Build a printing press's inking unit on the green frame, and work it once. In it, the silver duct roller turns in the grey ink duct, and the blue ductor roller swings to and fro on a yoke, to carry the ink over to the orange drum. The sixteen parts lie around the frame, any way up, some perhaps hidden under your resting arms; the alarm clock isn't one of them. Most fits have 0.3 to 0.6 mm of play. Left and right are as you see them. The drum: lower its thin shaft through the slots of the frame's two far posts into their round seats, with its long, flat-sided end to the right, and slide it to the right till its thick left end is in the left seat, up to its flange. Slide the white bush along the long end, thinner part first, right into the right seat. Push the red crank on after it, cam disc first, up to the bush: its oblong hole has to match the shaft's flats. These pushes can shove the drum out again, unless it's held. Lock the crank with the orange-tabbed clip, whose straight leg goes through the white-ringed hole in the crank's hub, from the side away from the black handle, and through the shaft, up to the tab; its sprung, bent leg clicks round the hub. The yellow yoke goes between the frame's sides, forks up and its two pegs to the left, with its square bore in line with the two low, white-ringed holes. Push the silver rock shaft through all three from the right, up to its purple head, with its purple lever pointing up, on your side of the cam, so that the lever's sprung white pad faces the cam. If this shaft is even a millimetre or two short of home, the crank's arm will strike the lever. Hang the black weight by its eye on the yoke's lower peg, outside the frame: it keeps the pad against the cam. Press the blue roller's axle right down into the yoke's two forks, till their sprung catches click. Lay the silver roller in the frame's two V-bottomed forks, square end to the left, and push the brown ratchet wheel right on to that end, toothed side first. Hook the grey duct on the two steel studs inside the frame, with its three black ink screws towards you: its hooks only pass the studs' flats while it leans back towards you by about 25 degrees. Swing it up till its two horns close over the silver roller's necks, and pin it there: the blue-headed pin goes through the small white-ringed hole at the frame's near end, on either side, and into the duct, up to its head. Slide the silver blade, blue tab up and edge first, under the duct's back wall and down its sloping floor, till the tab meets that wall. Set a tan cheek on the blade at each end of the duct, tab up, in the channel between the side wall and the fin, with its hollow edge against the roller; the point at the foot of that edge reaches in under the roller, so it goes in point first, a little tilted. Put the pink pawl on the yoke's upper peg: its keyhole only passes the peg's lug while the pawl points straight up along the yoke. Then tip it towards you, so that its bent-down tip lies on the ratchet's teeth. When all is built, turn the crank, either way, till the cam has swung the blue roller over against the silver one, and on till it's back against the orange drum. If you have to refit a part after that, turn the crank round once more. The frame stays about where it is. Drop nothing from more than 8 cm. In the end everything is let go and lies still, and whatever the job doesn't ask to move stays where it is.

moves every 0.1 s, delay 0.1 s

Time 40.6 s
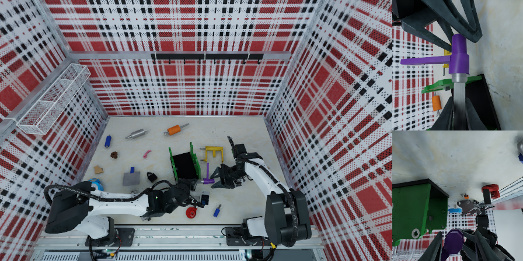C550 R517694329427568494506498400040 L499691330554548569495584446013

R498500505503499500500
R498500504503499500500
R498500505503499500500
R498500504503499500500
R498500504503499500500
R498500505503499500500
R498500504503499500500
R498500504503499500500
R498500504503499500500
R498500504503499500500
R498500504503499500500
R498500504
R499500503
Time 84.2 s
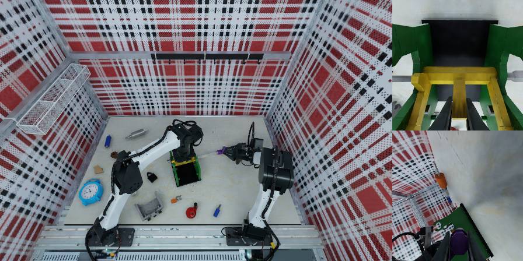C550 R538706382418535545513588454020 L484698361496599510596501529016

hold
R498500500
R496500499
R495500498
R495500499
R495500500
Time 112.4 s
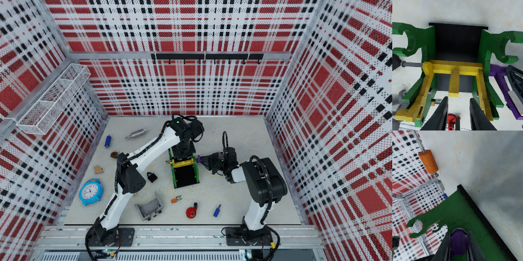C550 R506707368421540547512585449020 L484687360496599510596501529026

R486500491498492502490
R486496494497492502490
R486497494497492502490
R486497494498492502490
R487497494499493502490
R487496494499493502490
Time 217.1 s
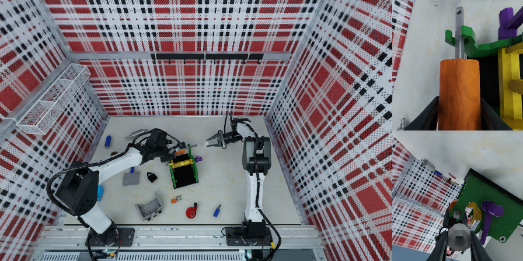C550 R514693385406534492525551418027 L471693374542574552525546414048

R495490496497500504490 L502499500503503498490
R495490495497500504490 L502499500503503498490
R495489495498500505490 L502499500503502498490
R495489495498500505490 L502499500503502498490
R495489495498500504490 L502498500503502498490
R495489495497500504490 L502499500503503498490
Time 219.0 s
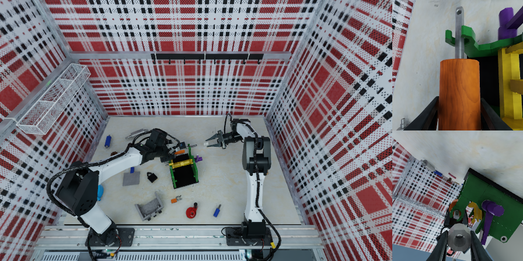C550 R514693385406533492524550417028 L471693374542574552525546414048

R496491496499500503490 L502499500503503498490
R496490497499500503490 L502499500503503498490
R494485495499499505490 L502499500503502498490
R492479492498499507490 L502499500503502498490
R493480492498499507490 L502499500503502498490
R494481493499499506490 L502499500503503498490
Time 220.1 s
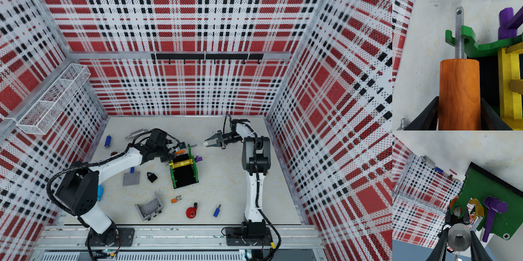C550 R512691384405530492523550417028 L471693374542574552525546414048

R500497499 L502499500503503498490
R500497499 L502499500503503498490
R500497499 L502499500503503498490
R500497498 L502499500503502498490
R500497498 L502499500503502498490
R500497498 L502499500503502498490
R500497498 L502499500503503498490
R500497498 L502499500503502498490
R500497498 L502499500503503498490
R500497498 L502499500503502498490
R500497498 L502499500503503498490
R500497498 L502499500503503498490
R500497498 L502499500503503498490
R500497498 L502499500503502498490
R500497499 L502499500503502498490
R500497499 L502498500503502498490
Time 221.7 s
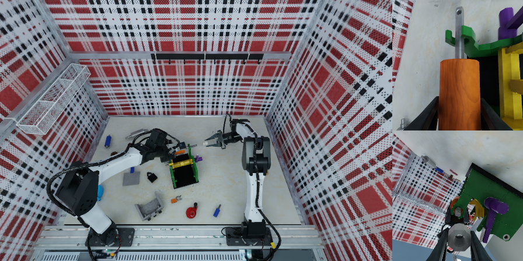C550 R512691384405530492523551417028 L471693374542574552525546414048

R500497499 L502499500503502498490
R500497499 L502499500503503498490
R500497499 L502499500503503498490
R500497500 L502499500503502498490
R500497500 L502499500503502498490
R500497500 L502499500503502498490
R500497500 L502499500503502498490
R500497500 L502499500503503498490
R500497500 L502499500503502498490
R500498500 L502499500503503498490
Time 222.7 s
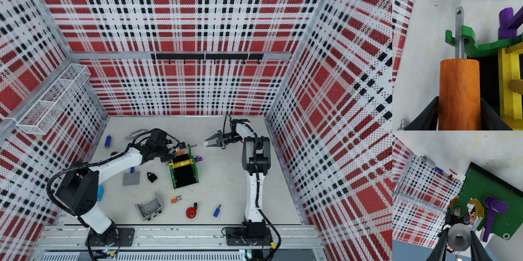C550 R512691384405530491523550416028 L471693374542574552525546414048

R500498500 L502499500503503498490
L502499500503502498490
L502499500503502498490
L502499500503502498490
L502499500503502498490
L501497499500503496490
L500495498498503495490
L499495498497503495490
L500496496496504495490
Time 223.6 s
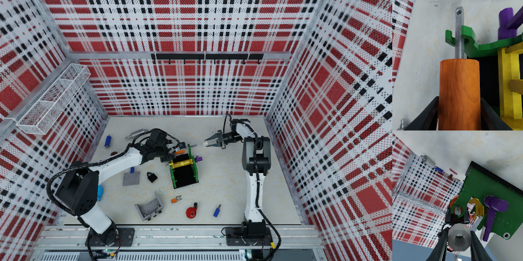C550 R512691384405530492523550417028 L471693374543574551525545414048

L499498497496503496490
L498499497497502498490
L498499497498502498490
L498499497
L499499498
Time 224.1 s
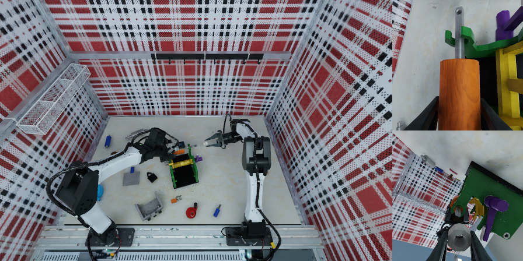C550 R512691384405530492523550417028 L471693374545575549525543413048

L498499498
L499499497
L499499498
L499499498
L499499498
L498499498
L499499498
L499499498
L499499497
L499499498
L499499498
L499499498
L499499498
L499499498
L499499498
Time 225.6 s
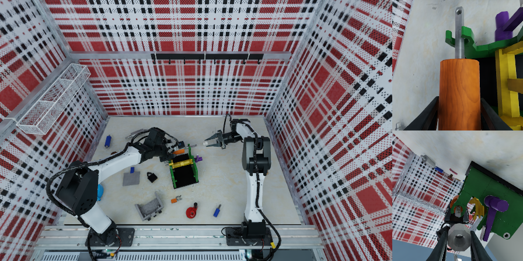C550 R512691384405530492523550417028 L471693374546574548525541412048

L499499498
L499499498
hold
hold
hold
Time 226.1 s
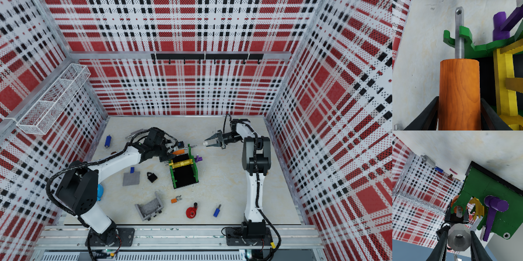C550 R512691384405530492523550417028 L471693374547575547524541412048

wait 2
L499502497502499502490
L499505495503499503490
L498504498501499502490
L497500503499498501490
L498496506496498499490
L501493507495498498490
L504491508500498498490
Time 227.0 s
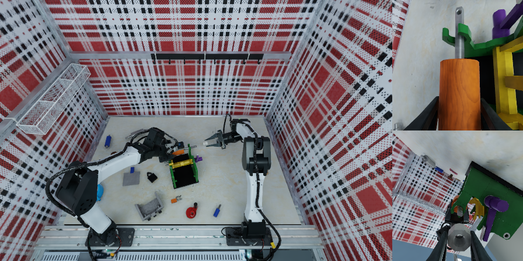C550 R512691384405530492523550417028 L470692374547575547524540412048

L506495505504499499490
L507498502507500500490
L507499500509500501490
L506502498505500501490
L505502496500500500490
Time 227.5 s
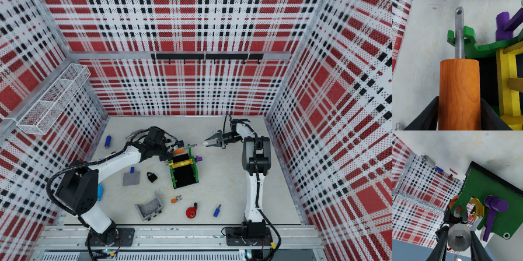C550 R512691384405530492523550417028 L471694374546575548524541412048

L504499497497500499490
L503499499494500498490
L503500500491499498490
L504498502497499498490
L504500504502498500490
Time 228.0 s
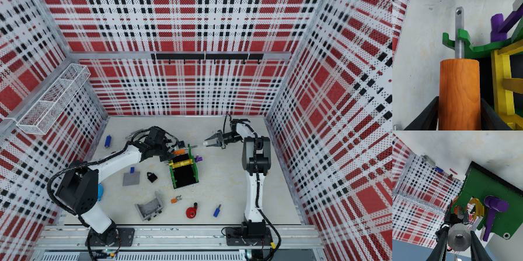C550 R512691384405530492523550417028 L471692374547576545524538411048

L503502502503499500490
L502502503503499500490
L501502503503498500490
L501501503503498500490
L501501503
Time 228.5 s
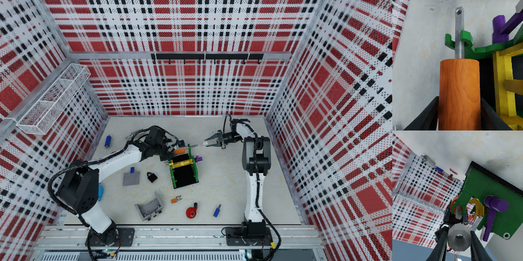C550 R512691384405530492523550417028 L471693374547576546524539411048

L501501503
L501501502
L501500503
L501501503
L501500503
L501500503
L501500503
L501500503
L501500502
L501500502
L501500502
L501500502
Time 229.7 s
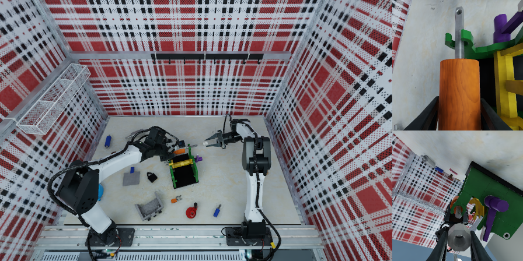C550 R512691384405530492523550417028 L471693374546575547524540412048

L501500502
L501500502
L501500502
L501500502
L501500502
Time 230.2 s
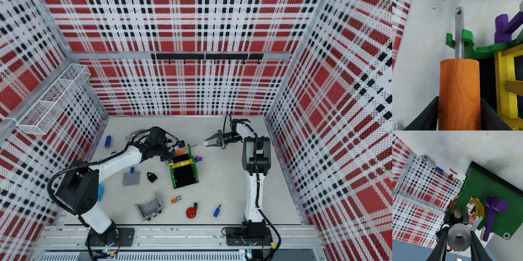C550 R512691384405530492523550417028 L471693374546575548525540412048

L502501499502501501490
L502502497504501502490
L502501498502501501490
L503501500498501500490
L504499501494502499490
L506498501492502497490
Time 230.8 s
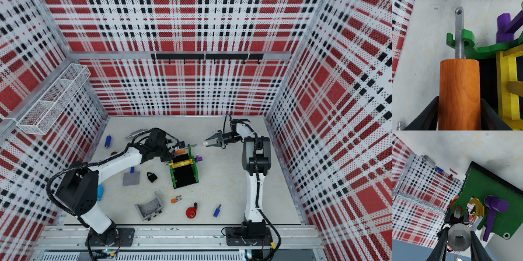C550 R512691384405530492523550417028 L472693374545574550526543413048

L507498500495502498490
L508499499499502499490
L505499499
L503499500
hold
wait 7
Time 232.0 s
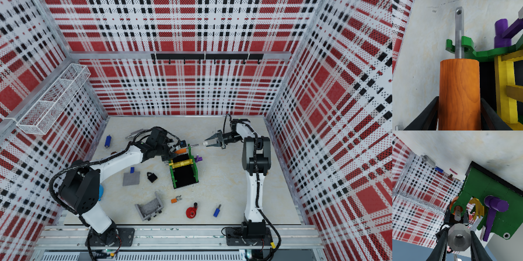C550 R512691384405530492523550417028 L473693375546575548525541412048

hold
hold
hold
hold
L502500500502500501490
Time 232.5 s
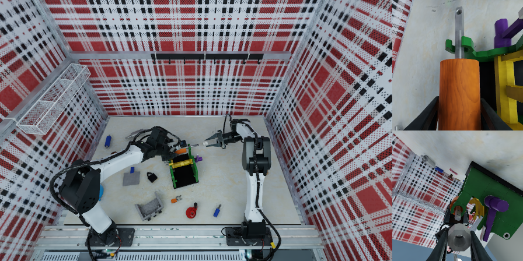C550 R512691384405530492523550417028 L473693375546575548525541412048

L502500501504500502490
L502500501504500502490
L502500501503500501490
L502500501
L502500501
L502500501
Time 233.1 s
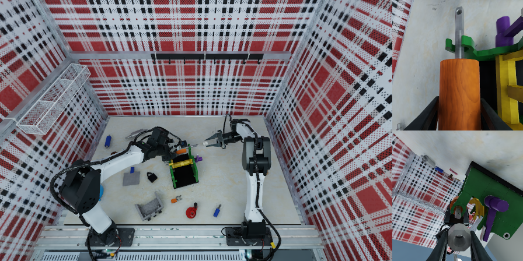C550 R512691384405530492523550417028 L473693375544575549525542413048

L503500501
L502500501
L502500501
L502500501
L502500501
L502499501
L503500501
L502499501
L502500501
L502499501
L502500501
L502500501
L502500500
L502500501
L502500501
L502499501
L502499501
L502499501
L502500501
L502500501
R498502502500499501490 L502499501
R496505504499498503490 L502500501
R494506505499497504490 L502500501
R491509504498497504490 L502500501
R490512500495498504490 L502500501
R489511497495499503490 L502500501
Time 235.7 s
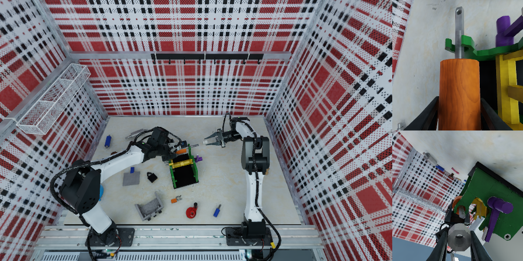C550 R511690385405528490524554419028 L473693375544575549525543413048

R489508497495499503490 L502499500
R489508498495500502490 L502499500
R491506499496500502490
R494505500496500502490
R496502501498500502490
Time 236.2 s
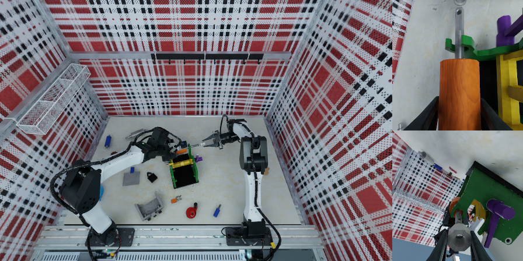C550 R509692384404527489525552418027 L473693375544575550524543413048

R497501501
R497501501
R497501501
R497501501
R497501501
R497501501
R497502501
R498502501 L502499500
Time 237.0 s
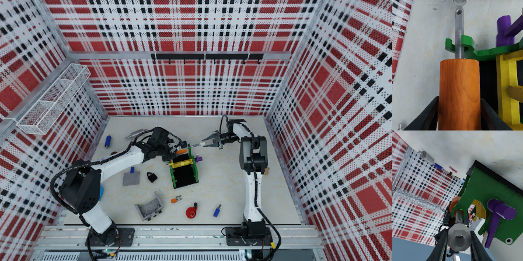C550 R509692384404526489524552418028 L473693375544575550524543413048

R498502501
R497502501
R497502501
R498502501
R498502501 L502499500
R498502501
R498502501
R498502501
R498502501
R498503501
R498503501
R499504500
R499504500
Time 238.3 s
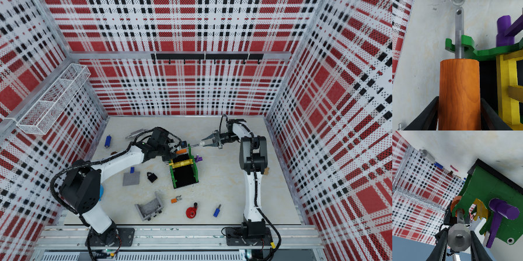C550 R508691384404526489524553418028 L473693375544575550524543413048

R500505500
R499506500
R498508500 L502499500
R498507500
R498507500
R499507499
R499507499
R500507499
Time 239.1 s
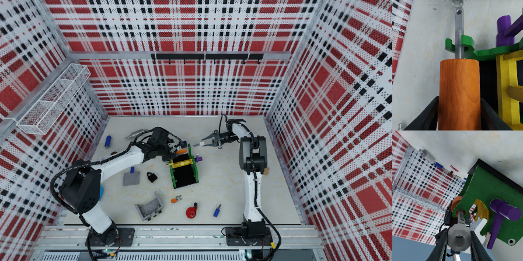C550 R508691385404526489524553418028 L473693375544575550524543413048

R500507499
R500507499
R500507499
R500507499 L502499500
R500507499
R500507499
R500507499 L502499500
R500506499
R500505499
R500503499
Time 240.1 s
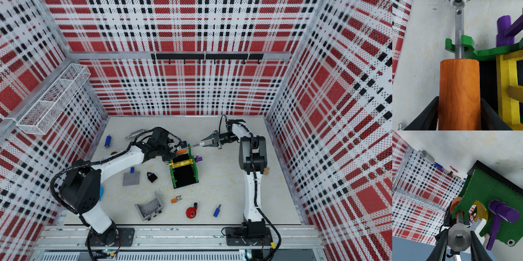C550 R508693384404526489524552418028 L473693375544575550524543413048

L502499500
R499503499497500498490 L502499500
R498505499494500496490
R496505497496500497490
R495505496500500498490
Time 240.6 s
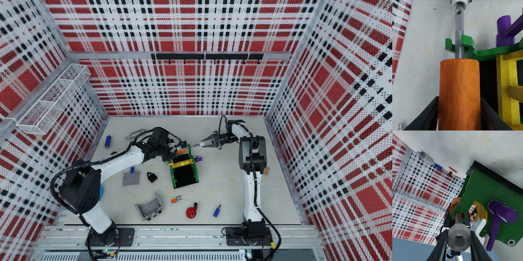C550 R507693384404525488523548416027 L473693375544575550524543413048

R496501496504500499490
R495496498508500500490 L502499500
R494487500511499501490 L502499500
R494480502509499500490
R496476504505500499490
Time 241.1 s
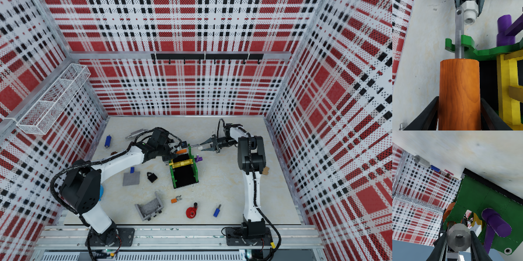C550 R505698382404525487524548416027 L473693375544575550524544414048

R498477503504501499490
R499477504504501500490
R500478504506500500490
R500478503506500500490
R500479503506500500490
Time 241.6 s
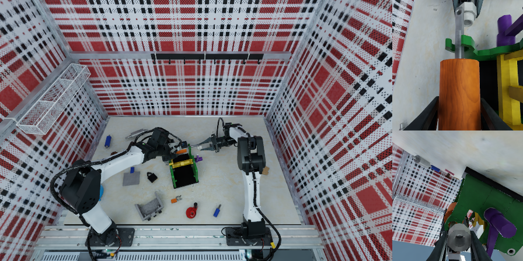C550 R504698383404525487523546414027 L473693375544575550524544414048

R500480502506500500490
R500480502506500500490
R500480502506500500490
R500480502506500500490
R500480502506500500490
R500481502506500500490
R500485501504500500490
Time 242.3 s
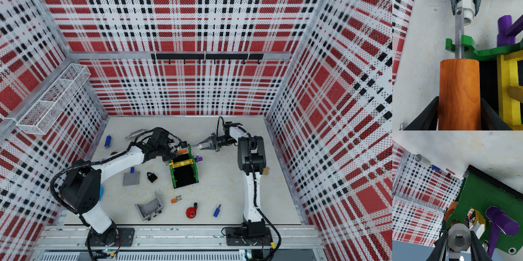C550 R505696383404527488524548416027 L474693375544574551524545414048

R499486501
R499486501
R499486501
R499486501
R499487501
R499487501
R499486501
R499486501
R499487501
R499486501
R499486501
R499487500
R499487501
R497489500499500500490
R496492500497500499490
R494494500495500497490
R492494497498499499490
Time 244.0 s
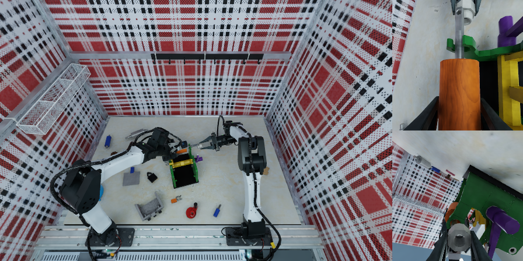C550 R505696383405528488524546415028 L474693375544574551525544414048

R491495495502499500490
R490495493504498501490 L500500498
R488493493506498503490 L500501498
R487490492506498504490 L500500498
R485488491506497506490 L500500498
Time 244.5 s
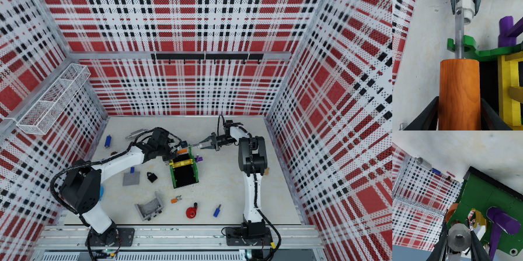C550 R505696383405530490524549416027 L474693375544574551525545414048

R484486491506497507490
R483483491502497507490
R482481491499496507490
R481478491496496507490
R480477491497496507490 L500500498
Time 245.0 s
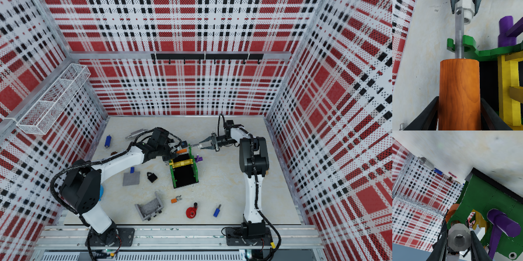C550 R505696383405530493523551417027 L474693375544574551525544414048

R479477492494496506490
R477477494493496506490 L500500498
R477480494498496505490 L500500498
R477484493503495507490 L501500498
R477486493506495507490 L501501497
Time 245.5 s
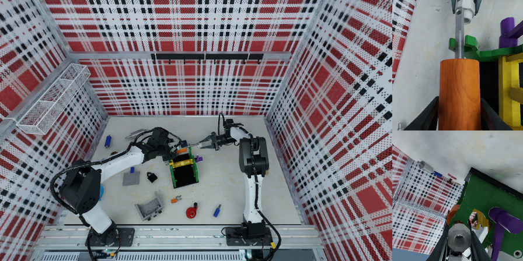C550 R505696384406532492522545414027 L474693376544574551527544414048

R476489490508495507490 L501501497
R475491489508495506490 L501501497
R475494488508494506490 L501500497
R475494488507494505490 L501500497
R473494485500493504490 L501500498
